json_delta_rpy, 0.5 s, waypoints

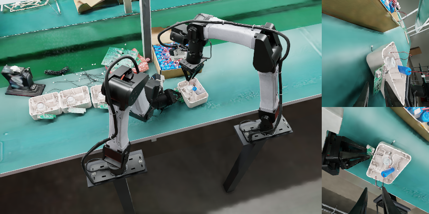R 252 -56 137, -11 9 -99, 51 -85 -14, 23. L 252 -3 30, 37 -83 -42, -32 -54 78, 24. Camera -443 269 1004, 55 -16 -82, -27 -96 0

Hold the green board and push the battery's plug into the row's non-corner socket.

{"right": {"position": {"x": 3.1, "y": 0.8, "z": 2.1}, "rotation": {"roll": -0.8, "pitch": -0.9, "yaw": 0.6}, "grip": 0.24}, "left": {"position": {"x": 0.0, "y": 0.0, "z": -0.1}}}
